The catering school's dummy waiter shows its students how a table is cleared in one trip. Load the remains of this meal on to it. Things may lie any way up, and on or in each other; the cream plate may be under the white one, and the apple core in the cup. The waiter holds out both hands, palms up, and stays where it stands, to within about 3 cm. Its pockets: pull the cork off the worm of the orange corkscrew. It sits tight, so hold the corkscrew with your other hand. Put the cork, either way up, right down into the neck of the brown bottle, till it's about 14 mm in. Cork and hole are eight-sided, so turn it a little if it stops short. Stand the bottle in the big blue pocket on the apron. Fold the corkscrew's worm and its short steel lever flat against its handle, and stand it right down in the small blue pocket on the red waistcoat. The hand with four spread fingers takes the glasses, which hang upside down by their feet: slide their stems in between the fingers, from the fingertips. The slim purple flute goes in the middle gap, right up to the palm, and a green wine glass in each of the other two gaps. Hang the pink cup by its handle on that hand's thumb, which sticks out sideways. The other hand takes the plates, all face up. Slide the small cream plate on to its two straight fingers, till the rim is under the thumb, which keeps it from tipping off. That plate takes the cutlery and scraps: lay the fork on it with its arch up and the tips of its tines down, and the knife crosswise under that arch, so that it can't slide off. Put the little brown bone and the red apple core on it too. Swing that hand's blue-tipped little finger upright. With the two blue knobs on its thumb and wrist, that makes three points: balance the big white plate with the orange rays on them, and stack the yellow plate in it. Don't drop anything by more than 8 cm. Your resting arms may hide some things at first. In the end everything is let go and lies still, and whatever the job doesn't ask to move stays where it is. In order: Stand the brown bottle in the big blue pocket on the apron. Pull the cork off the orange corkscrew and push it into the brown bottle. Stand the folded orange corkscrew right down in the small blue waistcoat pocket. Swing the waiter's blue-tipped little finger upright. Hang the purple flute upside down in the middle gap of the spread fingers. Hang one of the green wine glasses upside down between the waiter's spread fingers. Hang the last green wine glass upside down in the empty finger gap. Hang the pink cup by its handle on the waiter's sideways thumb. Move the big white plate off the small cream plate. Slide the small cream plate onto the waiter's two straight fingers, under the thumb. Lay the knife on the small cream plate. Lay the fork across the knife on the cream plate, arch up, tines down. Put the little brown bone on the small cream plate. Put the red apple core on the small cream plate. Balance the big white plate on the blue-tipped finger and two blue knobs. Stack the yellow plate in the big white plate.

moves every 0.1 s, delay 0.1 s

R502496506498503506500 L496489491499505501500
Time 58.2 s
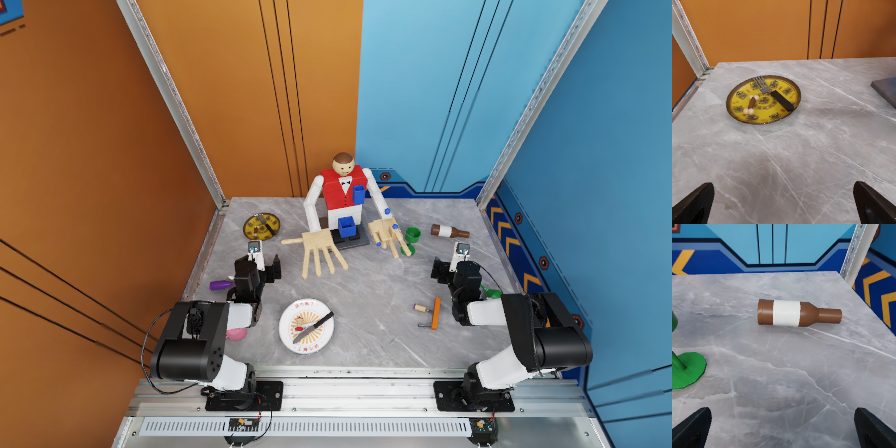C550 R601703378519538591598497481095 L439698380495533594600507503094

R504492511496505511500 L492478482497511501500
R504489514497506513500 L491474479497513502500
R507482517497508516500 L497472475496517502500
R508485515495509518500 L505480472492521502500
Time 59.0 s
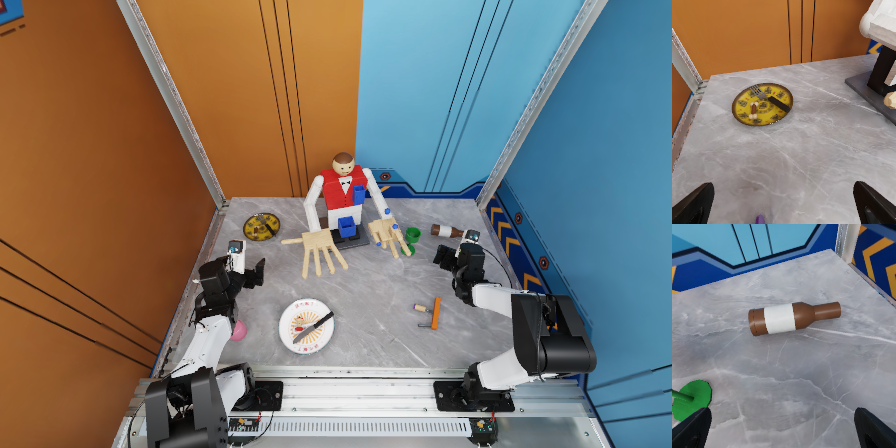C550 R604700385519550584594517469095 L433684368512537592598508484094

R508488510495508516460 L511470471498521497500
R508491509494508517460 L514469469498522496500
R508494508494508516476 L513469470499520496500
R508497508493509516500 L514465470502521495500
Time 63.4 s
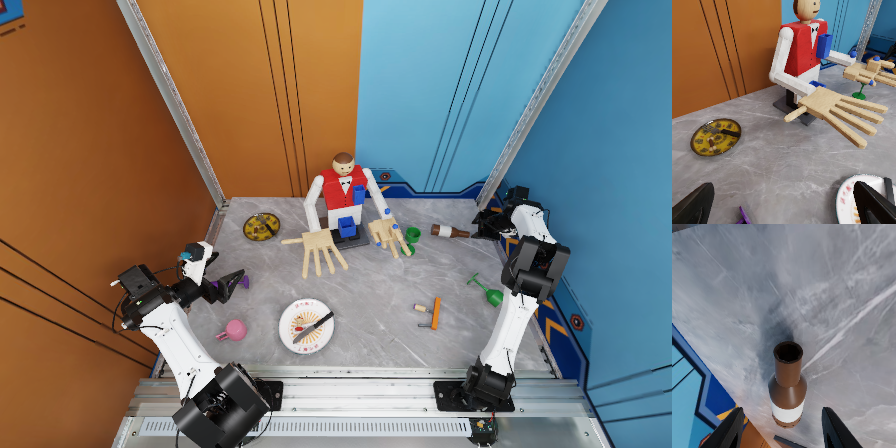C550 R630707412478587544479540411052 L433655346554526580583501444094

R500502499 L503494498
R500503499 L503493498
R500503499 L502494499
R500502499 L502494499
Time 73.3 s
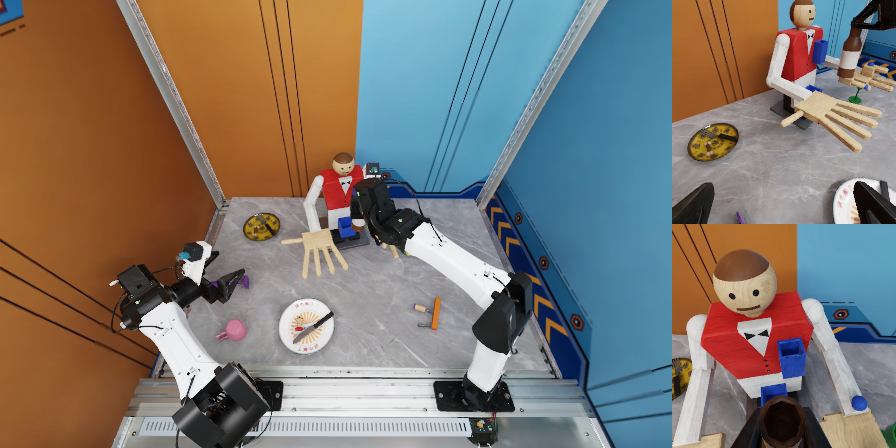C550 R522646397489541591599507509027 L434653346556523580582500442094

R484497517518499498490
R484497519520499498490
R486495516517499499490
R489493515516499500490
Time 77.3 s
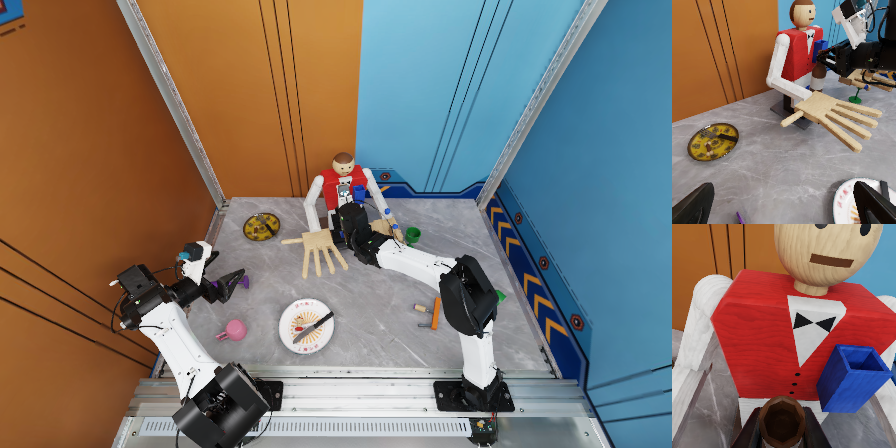C550 R509663408484523596597488519026 L434653346556523580582500442094

R504490507506502502490
R504491507506502502490
R504493508506503502490
R504496508505503501490
R504496508505503501490
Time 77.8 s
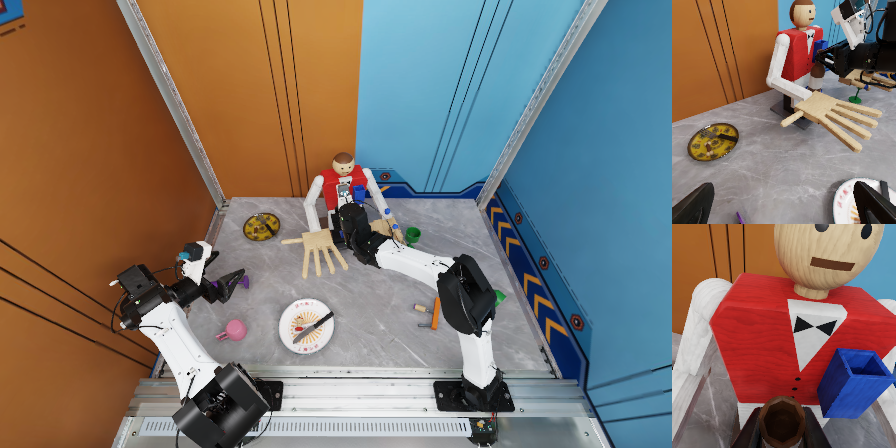C550 R509663409484521597598488519026 L434653346556523580582500442094

R504500507504502500490
R505502506503502500490
R505504505502502500490
R505507504
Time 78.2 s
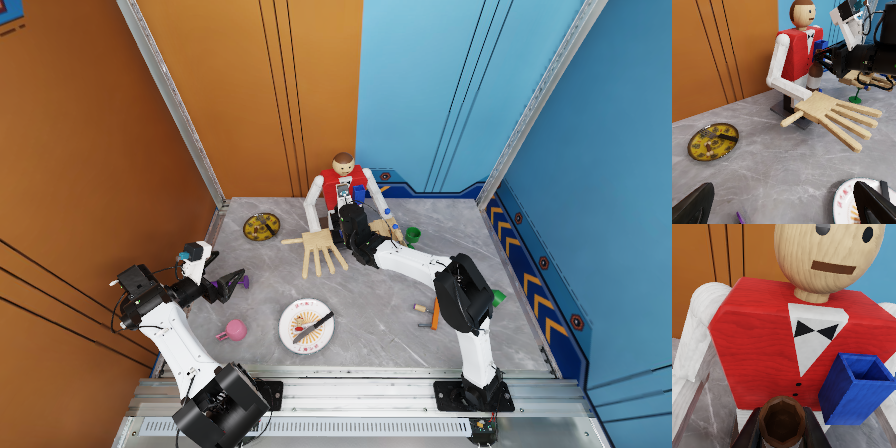C550 R509663410484518597598488518026 L434653346556523580582500442094

R500500500500500500490
hold
hold
hold
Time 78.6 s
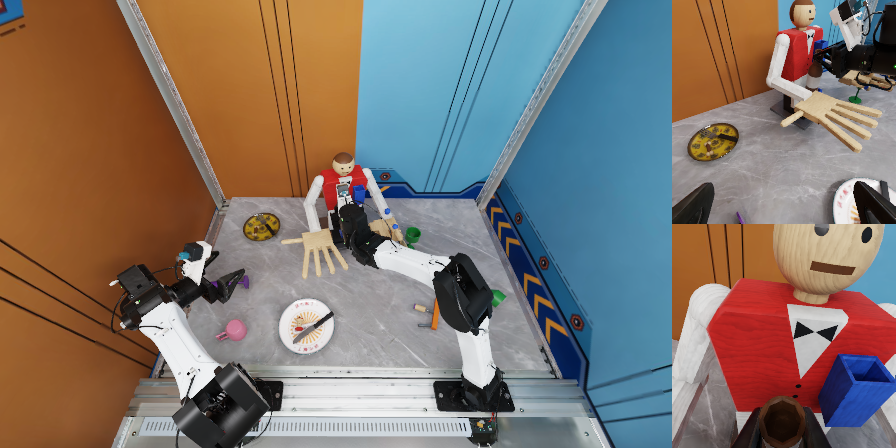C550 R509663411484517597598489518026 L434653346556523580582500442094

R502497501
R505493501500501499490
R507490502
R509486502501502499490
R508486502
R508486502
R508486501
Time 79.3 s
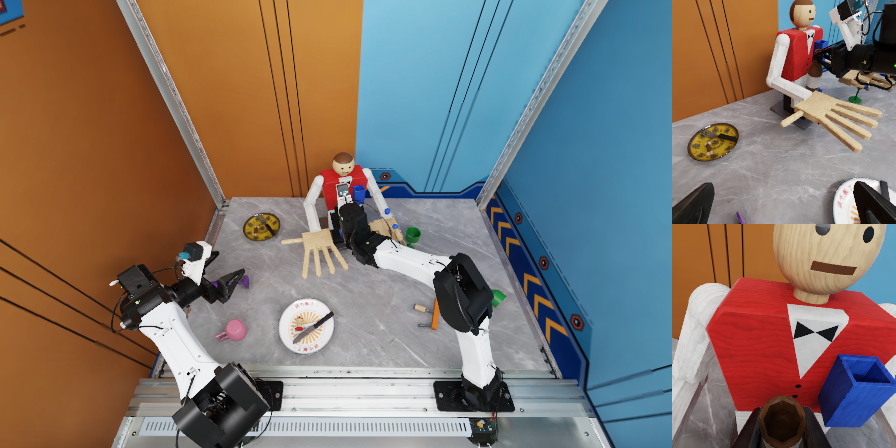C550 R509663411484518597598488518026 L434653346556523580582500442094

R508486501
R508486501
R508486501
R508486501
R508487501
R507486501
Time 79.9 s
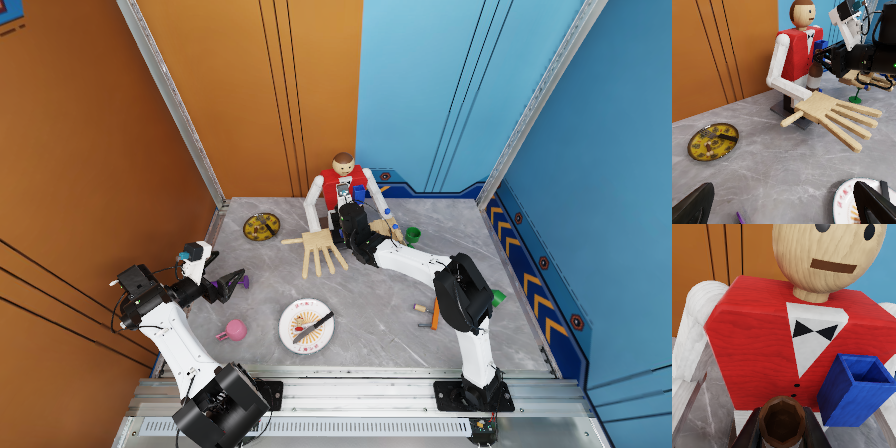C550 R509663411485519597598487518026 L434653346556523580582500442094

R504486499
R502485498
R502485498
R502485498
R502485498
R502485498
R502485498
R501486498
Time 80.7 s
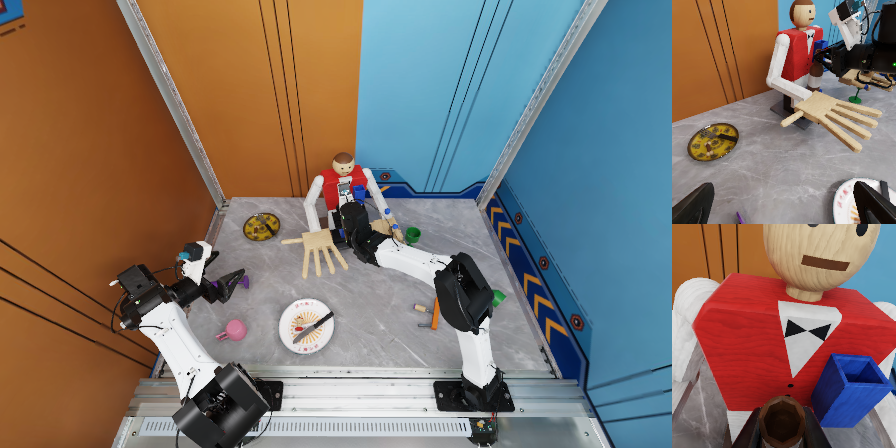C550 R510663412486519597598486517026 L434653346556523580582500442094

R501486498502501502490
R500487499502500503490
R498487499503500504490
R498487500503500504490
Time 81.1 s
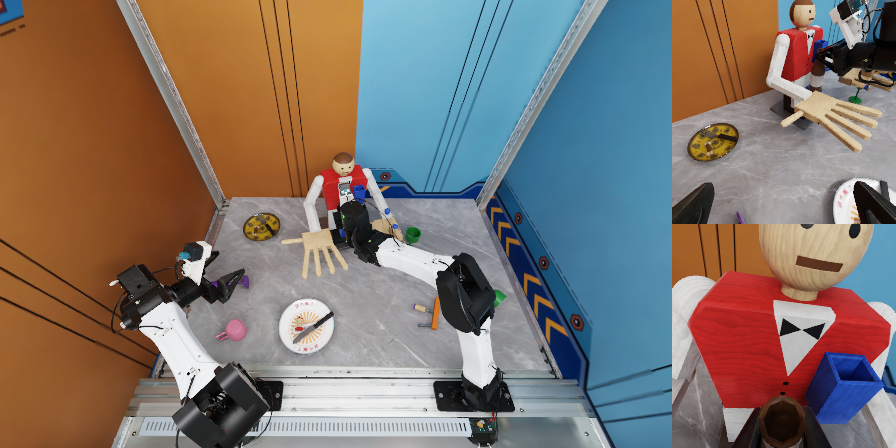C550 R511663411487521597597485516026 L434653346556523580582500442094

R497488500503500504490
R497488500503499504490
R497487500503499504490
R497487500503499504490
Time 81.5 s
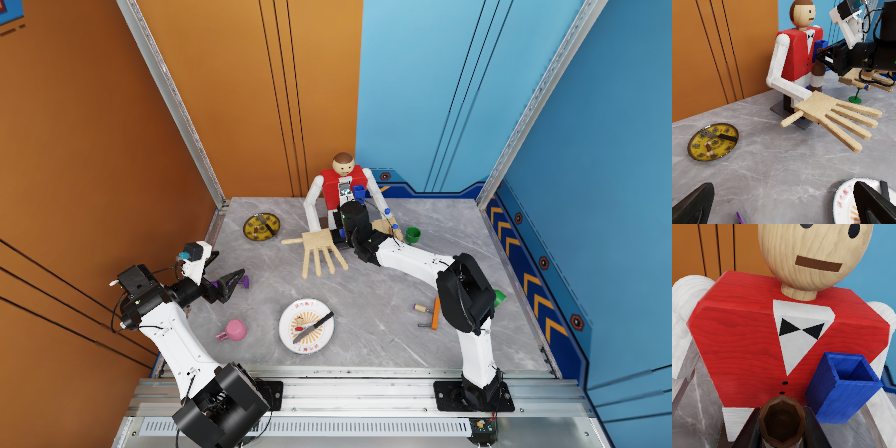C550 R512663411487521597597485516026 L434653346556523580582500442094

R497491501503499504490
R497493502503499504490
R497494502503499504490
R496496502503499504490
R496499502503499504490
R496500502503499504490
R495502502503499504490
R495505502503499504490
R495506502503499504490
R496509502503499504490
R496513502503499504490
R496514502502499503490
R495514502502499503490
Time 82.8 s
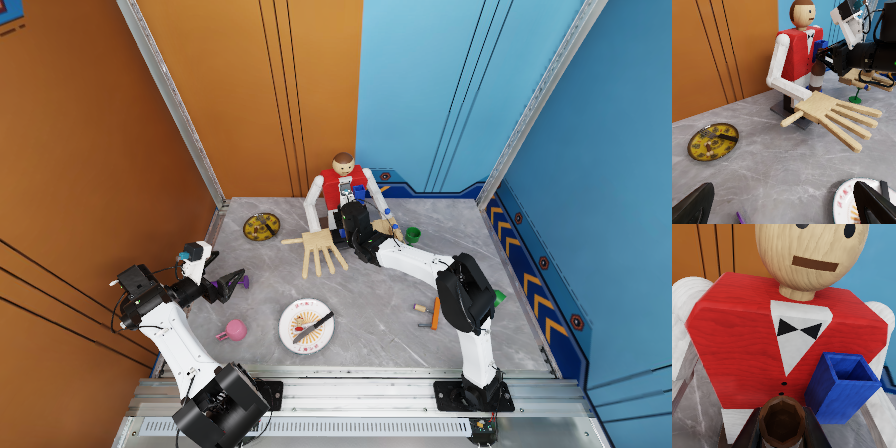C550 R512663411487520597598485516026 L434653346556523580582500442094

R495517502502499503490
R495518502501499503490
R495517502
R495517502
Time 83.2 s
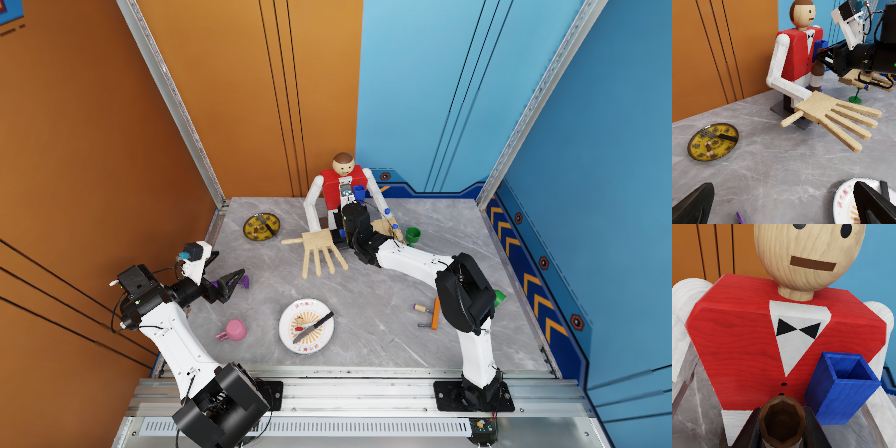C550 R512663411487518597598486516026 L434653346556523580582500442094

R495517502
R495517502
R495517502
R495517502
R495515502
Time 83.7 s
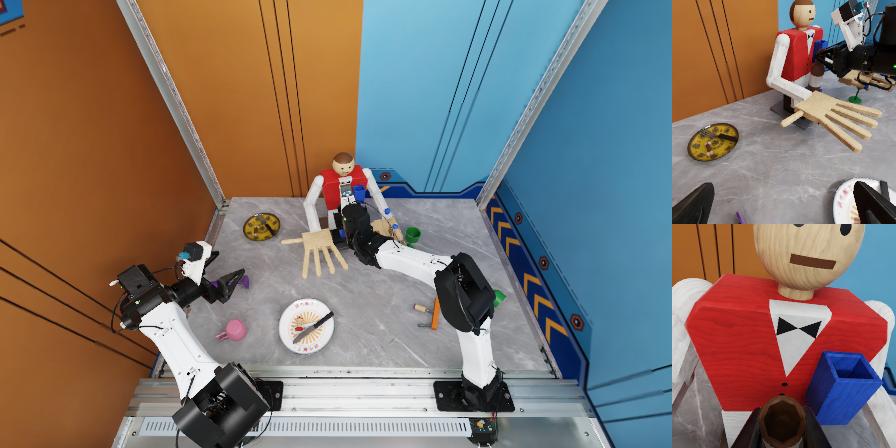C550 R512664411487517598598487515026 L434653346556523580582500442094

R497513500
R497513500
R497513500
R497513500
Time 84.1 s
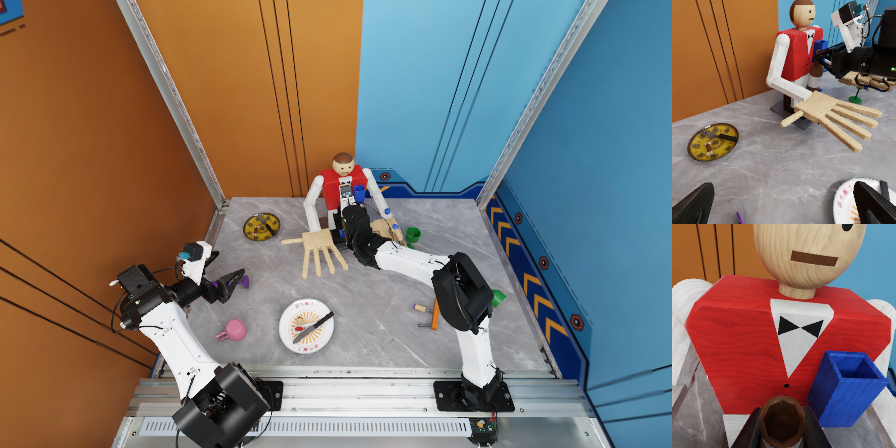C550 R511664412487515598598488515026 L434653346556523580582500442094

R497513500
R497513500
R497513500
R498512499
R498512499
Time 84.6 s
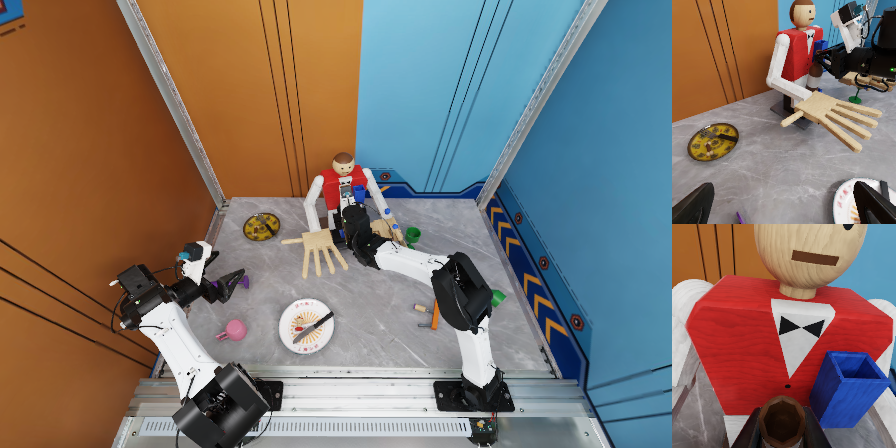C550 R511664412486515598598489515026 L434653346556523580582500442094

R499512499
R499512499
R498511499
R500500500500500500490
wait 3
R500501498
R501501495498500500490
R501502493
R502502491497499500490
R502502490496499500490
R501503490494499500490
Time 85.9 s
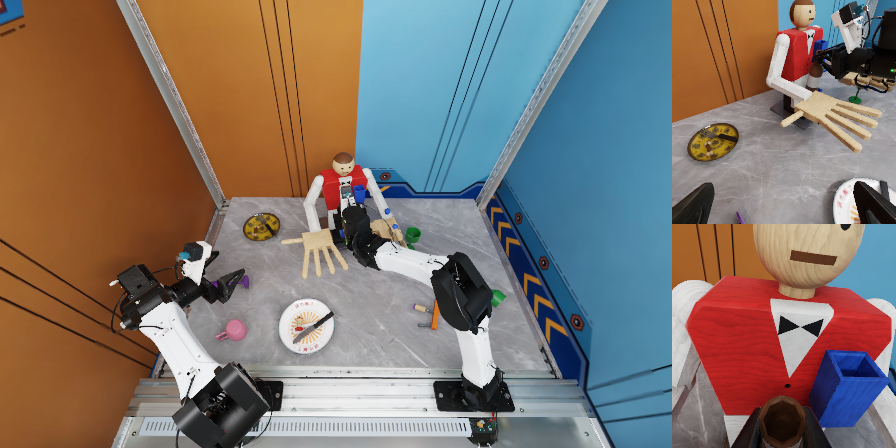C550 R511664412486514598598490515026 L434653346556523580582500442094

R499504491493499499490
R497504492492499499490
R499505495492499499490
R501499499493500500490
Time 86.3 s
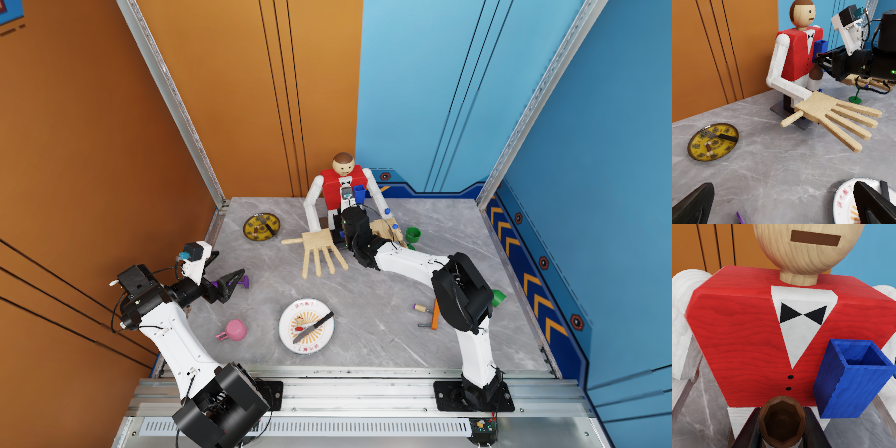C550 R511666411486518597598492516026 L434653346556523580582500442094

R501499501493499501490
R501500502493499501490
R501501502493499501490
R500502503493499500490
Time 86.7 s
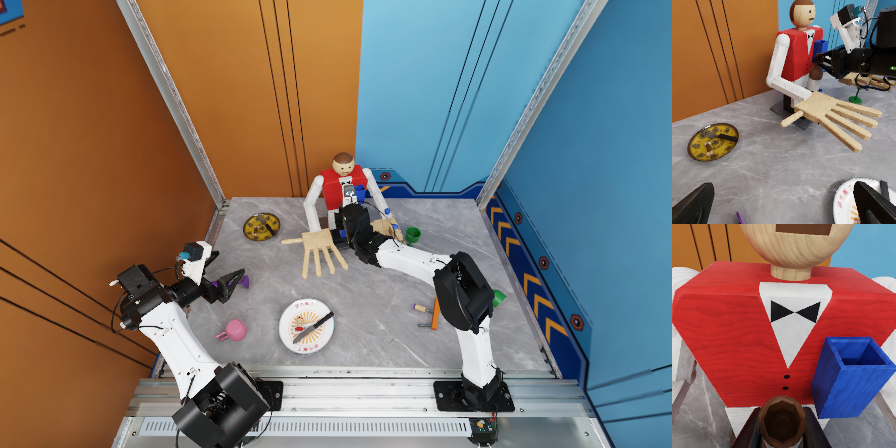C550 R512667412486522597599496516026 L434653346556523580582500442094

R499503504493498500490
R499504505493498500490
R498503504494498501490
R499501504495499501490
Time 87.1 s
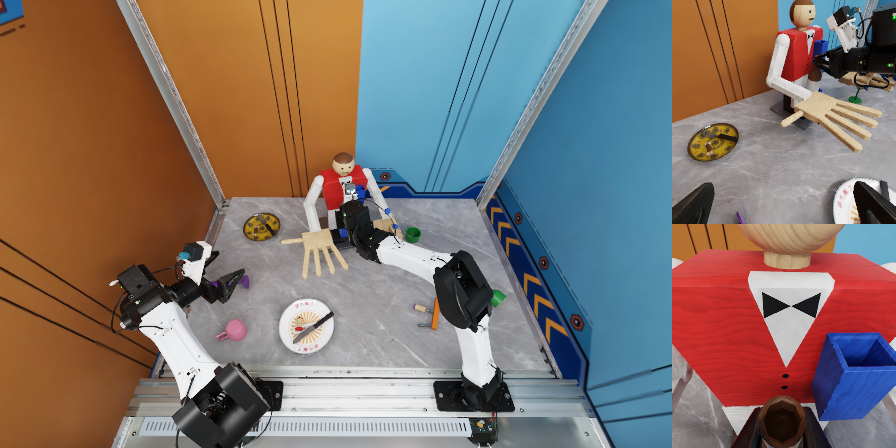C550 R512669414485527595599498516026 L434653346556523580582500442094

R499500503496499502490
R499497503497499501490
R499497503497499502490
R499497503497499501490
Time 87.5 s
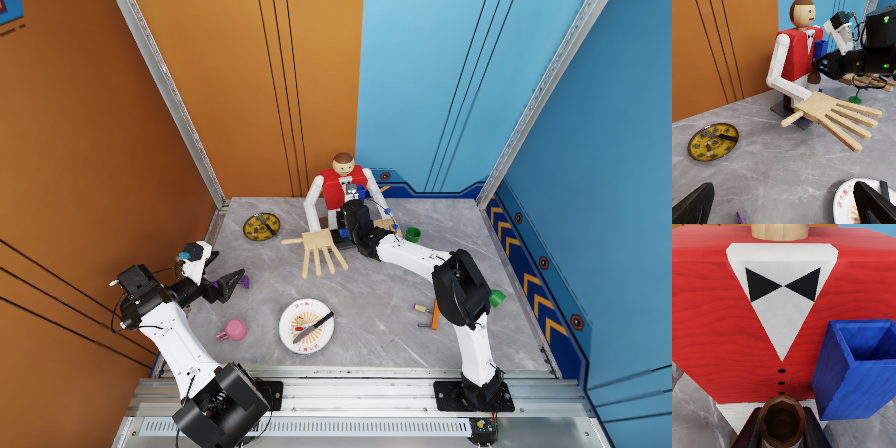C550 R513672415484531594599500517026 L434653346556523580582500442094

R499496503
R499496502
R499497502
R499496501
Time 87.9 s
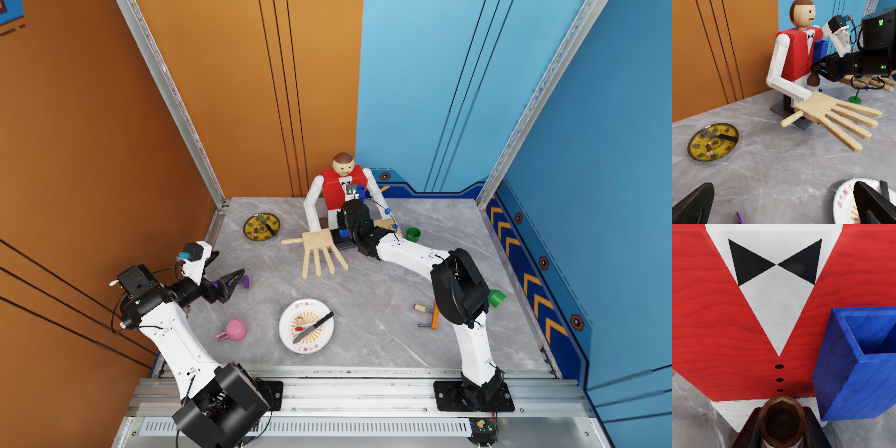C550 R513674416484533593599501517026 L434653346556523580582500442094

R499498501
R499499501
R499499501
R499501501
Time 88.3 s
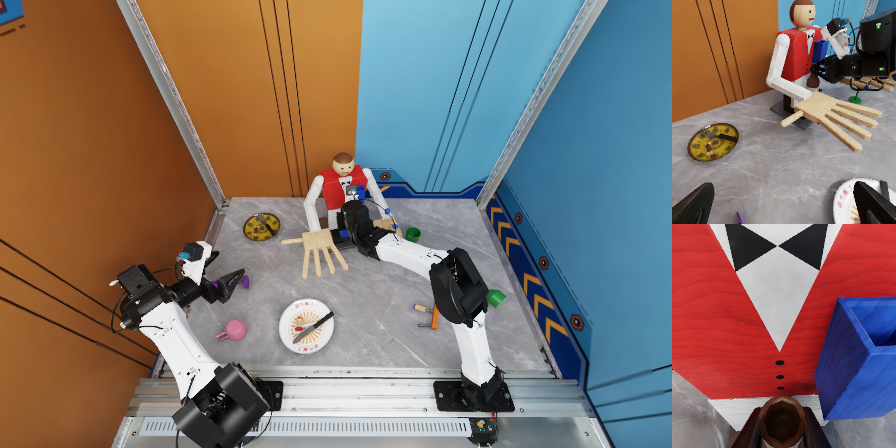C550 R513676416484534593599501517026 L434653346556523580582500442094

R499504501
R499505501
R499505501
R499505501
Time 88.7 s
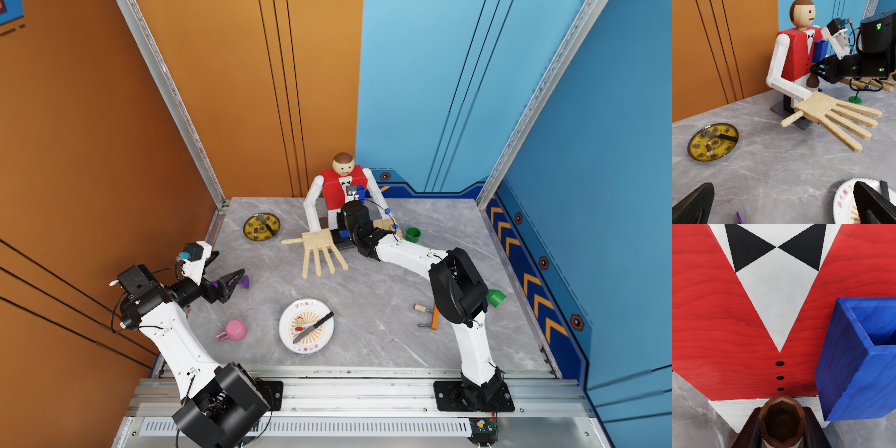C550 R513676416484533593599501517026 L434653346556523580582500442094

R500505501
R499505501
R499505501
R499505501
R499505501
R499505501
R500505501
R500505501
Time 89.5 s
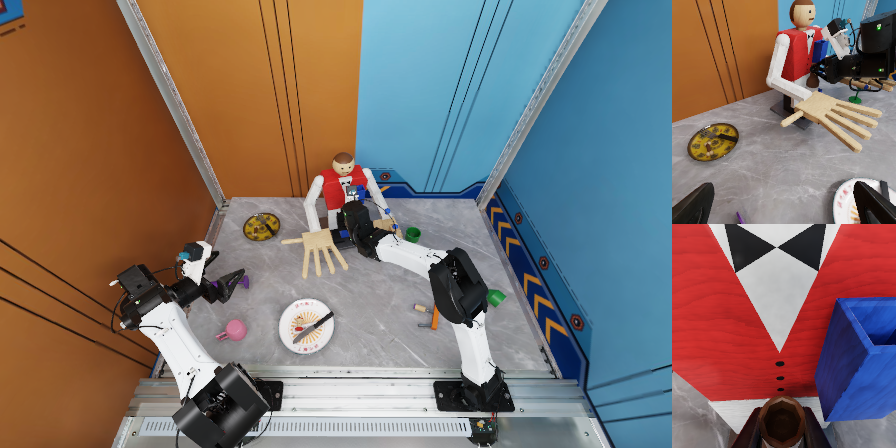C550 R513676416483532593599501517026 L434653346556523580582500442094

R500505500
R500505500
R500505500
R500505500
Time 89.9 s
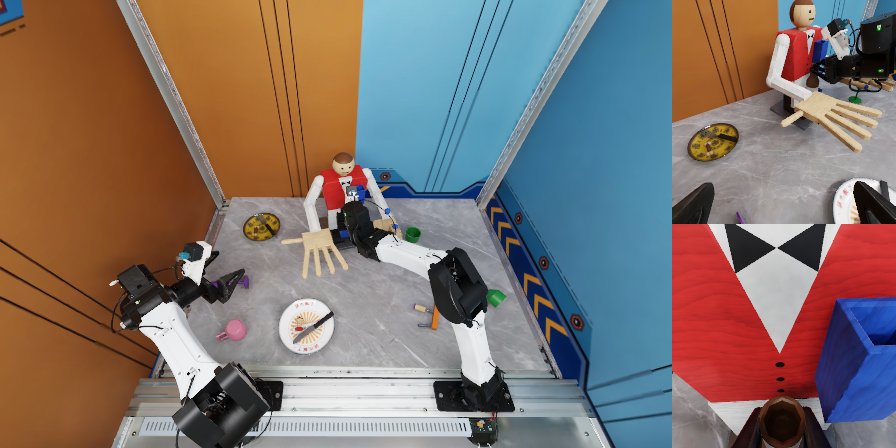C550 R513676416483532593599501517026 L434653346556523580582500442094

R500505500
R500505500
R500505500
R500505499
R500505499
R500505499
R500504499
R500504499
R500504499
R500504499
R500504499
R500502500
R500500500500500500490
R500500500500500500514
R500500500500500500511
R500500500500500500510
R501495500
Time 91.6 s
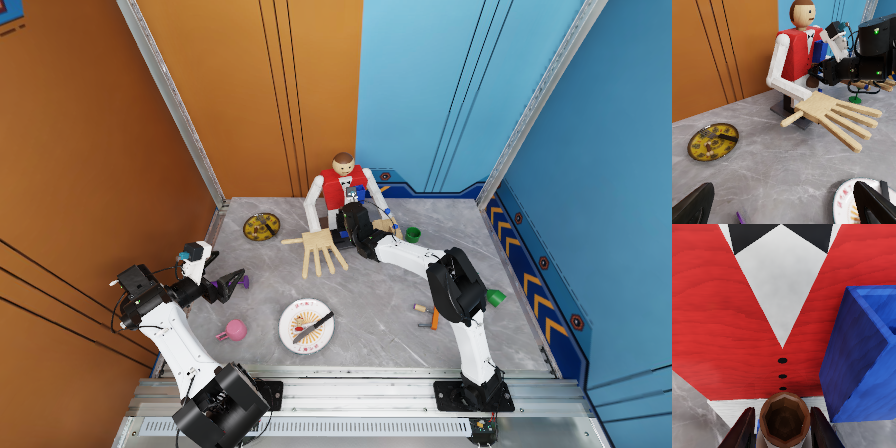C550 R512678417483533593598501518037 L434653346556523580582500442094

R501488500
R501487500
R503484491
R505482482
R504480482
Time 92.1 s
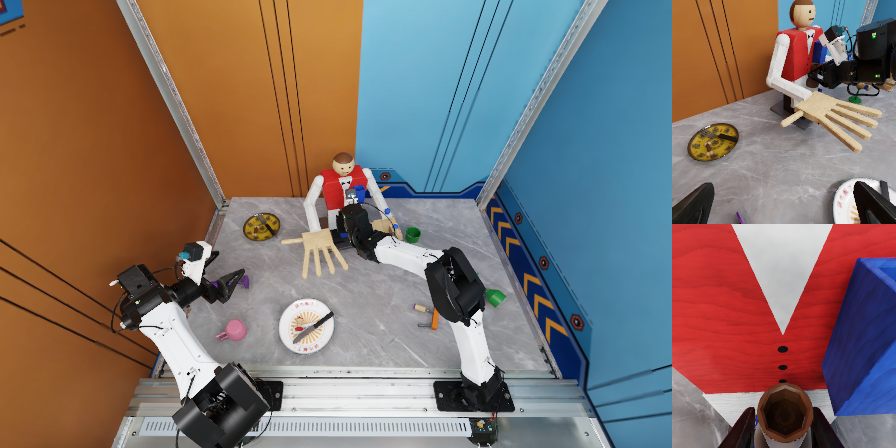C550 R513681416483534592598501518037 L434653346556523580582500442094

R505467481504501502500
R506464482504502502500
R506464481504502502500
R504463482505502502500
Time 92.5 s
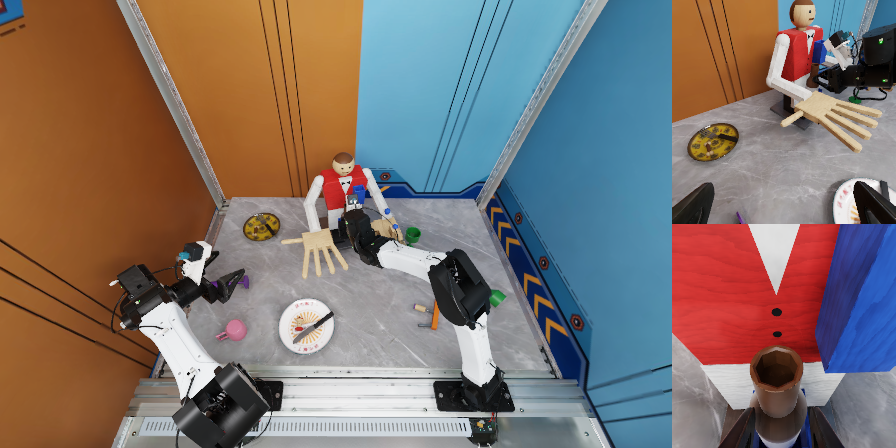C550 R514682411483536592598500518037 L434653346556523580582500442094

R504464484505502502500
R505467485505502502500
R505468486504502502500
R504467487505502503500
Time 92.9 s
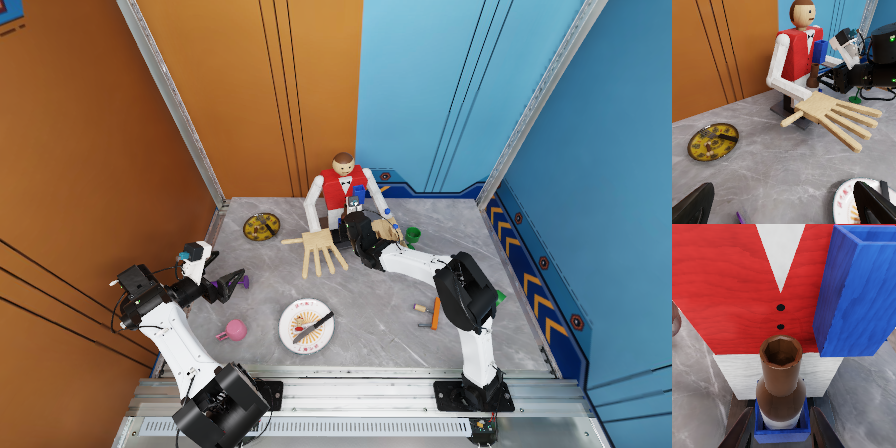C550 R515681408483536592598500518037 L434653346556523580582500442094

R503466487505501503500
R503467489505501503500
R503468492505502503500
R502468495505502503500
